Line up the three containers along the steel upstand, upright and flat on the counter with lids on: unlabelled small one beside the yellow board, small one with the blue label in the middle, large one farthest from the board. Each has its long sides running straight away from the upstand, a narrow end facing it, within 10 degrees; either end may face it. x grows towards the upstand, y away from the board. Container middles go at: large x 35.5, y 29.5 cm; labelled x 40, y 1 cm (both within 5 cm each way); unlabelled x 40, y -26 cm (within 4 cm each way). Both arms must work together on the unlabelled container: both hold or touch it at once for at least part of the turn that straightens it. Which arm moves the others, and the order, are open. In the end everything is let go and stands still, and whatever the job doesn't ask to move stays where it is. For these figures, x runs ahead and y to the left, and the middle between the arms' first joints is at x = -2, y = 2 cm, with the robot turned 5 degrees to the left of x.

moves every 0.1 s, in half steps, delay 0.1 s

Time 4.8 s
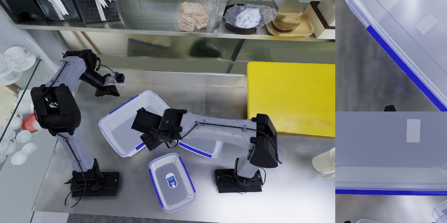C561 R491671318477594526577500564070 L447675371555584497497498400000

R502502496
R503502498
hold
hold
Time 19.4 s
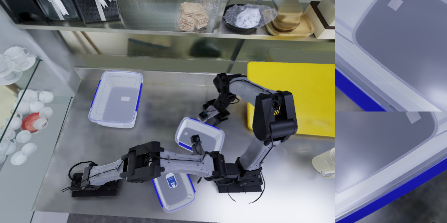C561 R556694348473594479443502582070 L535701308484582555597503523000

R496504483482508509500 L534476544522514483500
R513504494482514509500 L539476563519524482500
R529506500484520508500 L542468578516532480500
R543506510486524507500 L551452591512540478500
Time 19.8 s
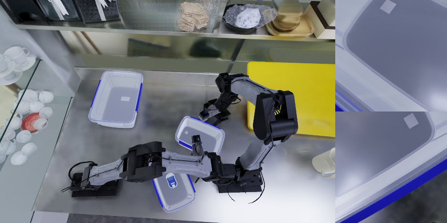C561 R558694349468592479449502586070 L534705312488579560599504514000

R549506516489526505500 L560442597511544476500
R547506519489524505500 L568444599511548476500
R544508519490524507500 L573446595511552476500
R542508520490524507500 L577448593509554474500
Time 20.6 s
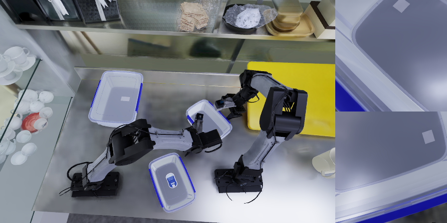C561 R577694359461592490474500597070 L540705339515580559596501473000

R531510528492526506500 L585448588508554476500
R530508531493526507500 L590450584508552476500
R532508537494526506500 L593452582508550476500
R531510539494524506500 L594454584509548474500
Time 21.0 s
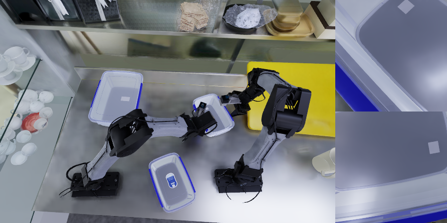C561 R584693364459591495486499599070 L544704353528580553590498456000

R527510540493524504500 L592454583509548474500
R524512539493522504500 L590452582509544474500
R520512537493520504500 L588450574511540476500
R512512528493516504500 L582448554511534476500
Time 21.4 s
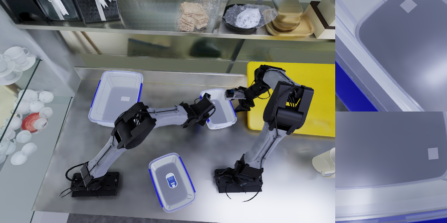C561 R590693371459591501496498600070 L550705366538580547582495443000

R508512523493514507500 L573448540510530479500
R506512520493512507500 L567450532508528480500
R504512521493510507500 L566450530508524480500
R499512517493510507500 L561452527508522480500
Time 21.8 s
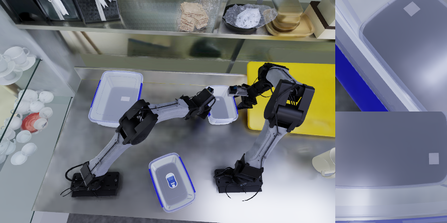C561 R594693375459591503501497600070 L554705373542579545577494437000

R493512512493508507500 L554452519508518480500
R492512510493506507500 L552452516508518480500
R493512512493506507500 L553452518508516480500
R496514515494506506500 L555452521509514477500
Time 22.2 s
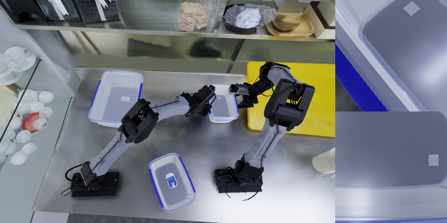C561 R595693376459591503503498600070 L556705375543579543575494435000

R496514515494506506500 L555452521509514477500
R494514513493506507500 L553452518510514479500
R492514510493506507500 L552452513510514479500
R490514507493506507500 L549450508508514480500
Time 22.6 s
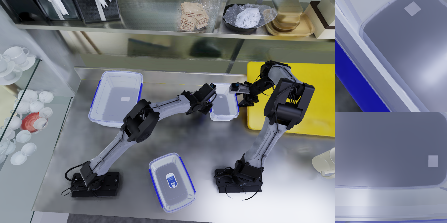C561 R596693378459591504504497600070 L557705378545579543575494434000

R488514503494504506500 L547450505508512480500
R486514504494504506500 L545450506508512480500
R486514504494504506500 L545450506510512479500
R486514504494504506500 L545450506510512479500
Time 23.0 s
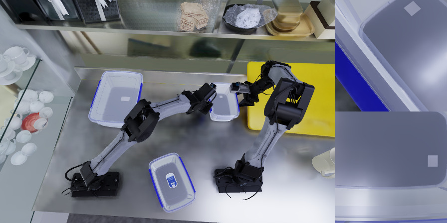C561 R596693378459591504505498600070 L557705378545579542574494433000

R488512503494504506500 L545452506510510479500
R487508502496502505500 L544452504510510479500
R487504502 L543458503509508482500
R487502502 L540462499508508483500
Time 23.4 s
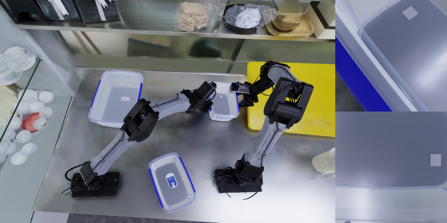C561 R597695378458591503506500600070 L558704379546578542573493432000

R487500502 L540462499508508483500
R487500502 L538466496506508484500
R487500502 L536468496506506484500
R485500503 L536470496507506486500
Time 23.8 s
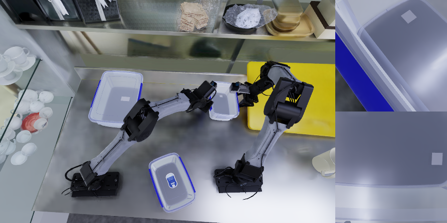C561 R597695378459591503507500600070 L558703379547577542573492432000

R484500501 L536470496507506486500
R496502501499500498500 L526474495507506493500
R504504499499500491500 L517478496508506502500
R514504500497498485500 L502480496507506510500
R523502499498498479500 L485488496507506517500
R526482499499498484500 L468480495504502517500
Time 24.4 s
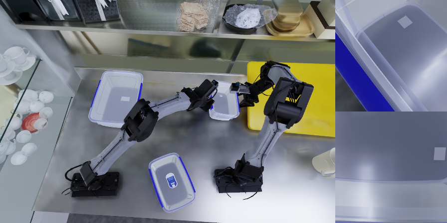C561 R598696378462592502508501600070 L559700379548577542571495430000

R527462501500498486500 L455470497503500515500
R532440501501496487500 L454440499502498511500
R534430494499496488500 L456406503503496508500
R521428474498494489500 L456384491505492504500
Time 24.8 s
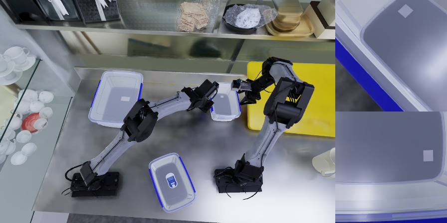C561 R599689380463593503508500600070 L557699377545580540568498427000

R507430457496492491500 L451380477504490502500
R494440437497490492500 L439400459502486503500
R485440431502488492500 L431428443499484506500
R478450423503486491500 L427458433498482508500
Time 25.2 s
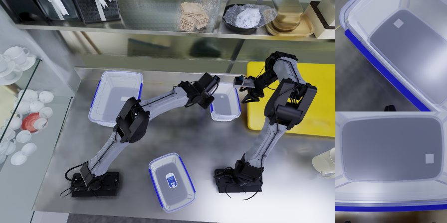C561 R597681374462593500507503600070 L553684371546579541568498427000

R472462425504484492500 L427472433500480507500
R468474427504484492500 L427472441503476505500
R468478430506484494500 L427466445506476501500
R469482432506484494500 L430462448506474498500
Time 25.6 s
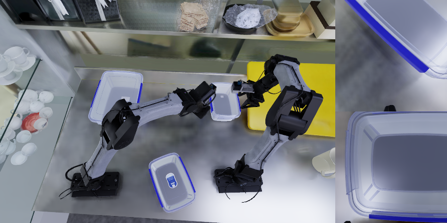C561 R590677363462592497502504600070 L545683357541582539570499429000

R468482437508484494500 L430462448506474498500
R467486436508484494500 L430468448507474500500
R466488438509486496500 L427474448506474501500
R467490440509486496500 L424480447506474501500
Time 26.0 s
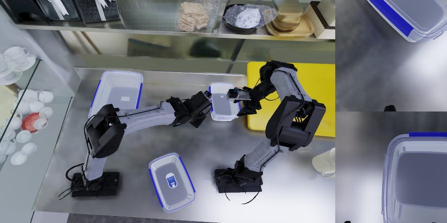C561 R583675352461592494497505600070 L538680345540582541573498432000

R468492442509486496500 L423482446506474501500
R468494442509486496500 L421484447507472503500
R467496440509488496500 L423484446507472503500
R466498441509488496500 L421488447505472504500
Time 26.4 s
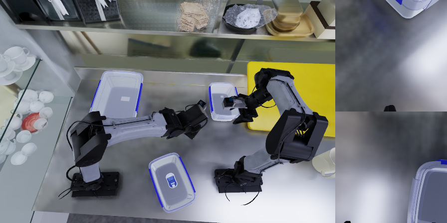C561 R576674341459591492490504599070 L532679332538582543576498435000

R466500441509488496500 L414494447503472505500
R467502443508490497500 L410498447504472507500
R467502443508492497500 L408500446503472508500
R467504443508492497500 L408502446504472509500
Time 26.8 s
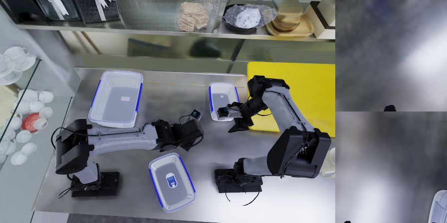C561 R568674331459591491484503599070 L525678320537582543579497439000

R467504443508492497500 L408504448506472508500
R467506443506492498500 L406506450507470510500
R467506443505494497500 L405508451507470510500
R464508442505494497500 L404506453507470510500
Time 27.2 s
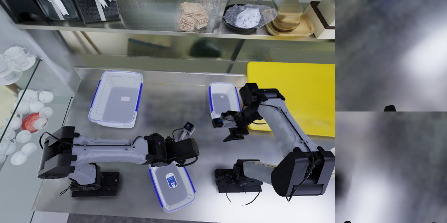C561 R561674321458590488478502598070 L519678306535583543582496442000

R464508442506494498500 L402508455507470510500
R464510447504496499500 L402508457507470510500
R464510450506498501500 L403508459509470511500
R463510452507498500500 L401508460509470511500
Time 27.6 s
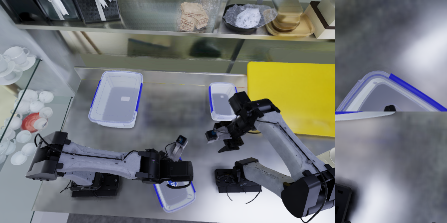C561 R554674309458590484471504596070 L512679293532585543584495447000

R462510453507500500500 L401508463511470509500
R460510457508502502500 L401506467513470508500
R457512461508504502500 L403506471514470510500
R455512465509504503500 L405504472516470509500
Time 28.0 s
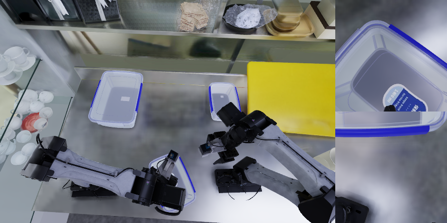C561 R547675297459589479464505593070 L504680279528586542587496451000

R454512471511506502500 L408504477516470509500
R467510493512510504500 L423502501517472508500
R468510502515514504500 L433500508517474508500
R467508508516514506500 L440498511519476507500
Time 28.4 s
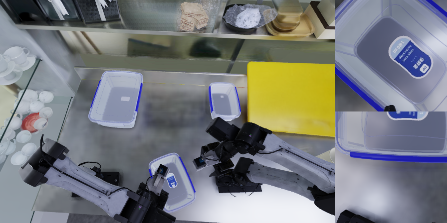C561 R542676288461589476462508592070 L496681270524587543590496457000

R464508500517506508500 L444496506519480507500
R467504508517508508500 L452494511518482505500
R470504513516508509500 L456492520518484505500
R471502514517508511500 L458492523518484505500
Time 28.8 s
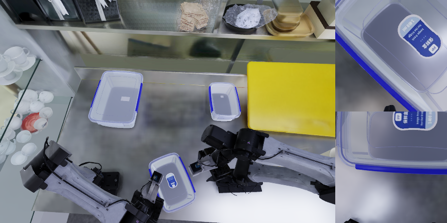C561 R539677284462589475460509591070 L493682264522587544592496461000

R472504516517508511500 L461492524519488507500
R472504516517506511500 L461492524517488508500
R472502519517506511500 L462492526517488508500
R471500517517504511500 L462492526517490508500
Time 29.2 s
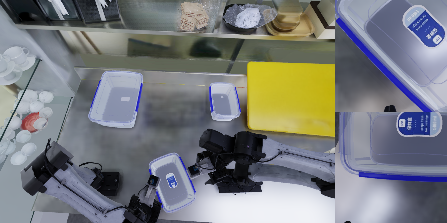C561 R538678282462589475461509592070 L491682262521587544593496463000

R472500516518504512500 L465492526517490508500
R474500519516504513500 L466492532517492508500
R478500524516506513500 L469492537517492508500
R480500528515506512500 L472492540517492508500
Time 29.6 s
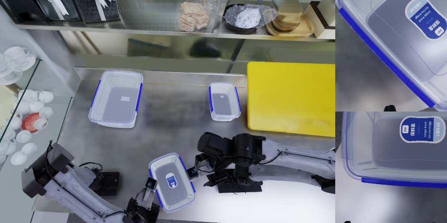C561 R537678280462589475461509592070 L490682260521587544593496464000

R480500528517504511500 L472490540519494507500
R480500528517504511500 L472490540519494507500
R480498528516504513500 L472490540519494507500
R482498524514502510500 L475492538517496508500
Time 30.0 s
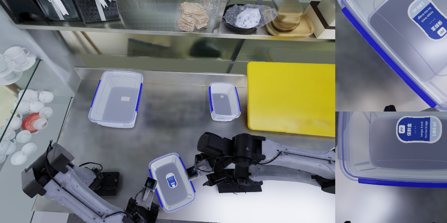C561 R536678282461589478462506592070 L489682261520587546594497466000

R487498516510500508500 L479492533516498506500
R491496511507500507500 L483494526513498506500
R496496505503498505500 L488496518508500504500
L494498509
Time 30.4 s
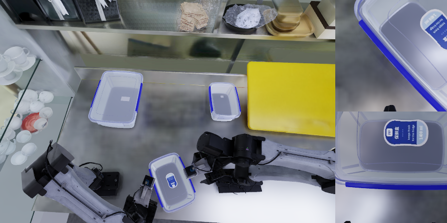C561 R534678284457589482462501593070 L486681264517584551594502467000

L498500504
hold
hold
hold
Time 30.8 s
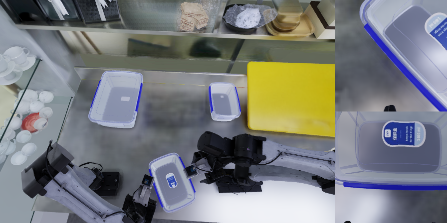C561 R534678284457589483462500592070 L486681265516584552594502467000

hold
hold
hold
hold
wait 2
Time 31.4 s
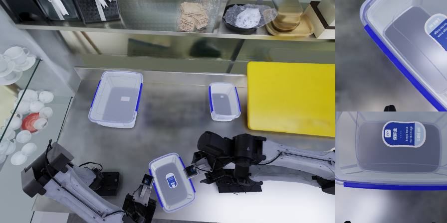C561 R534678284457588482462500592070 L486681265516584552594502467000

hold
hold
hold
R500522500 L502520499
R501544502502502499500 L502538503
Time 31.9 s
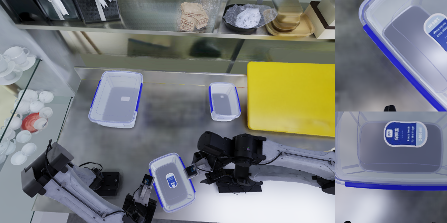C561 R535678283458589481462501592070 L486682265517584552594502466000

R499568503 L503558505
R491572504 L508570502
R479570504504504509500 L515576497
R470568506505504511500 L518582495
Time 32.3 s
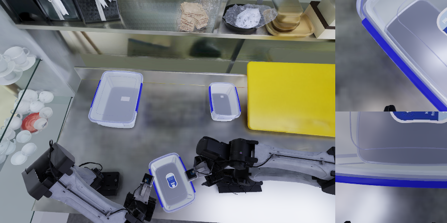C561 R538692283462590480462504592070 L485691267516584552594503467000

R451552502506504513500 L531568499
R435538496506502513500 L541554504498502497500
R425512495505504518500 L548530507501502490500
R423494496502506525500 L546516508504504488500
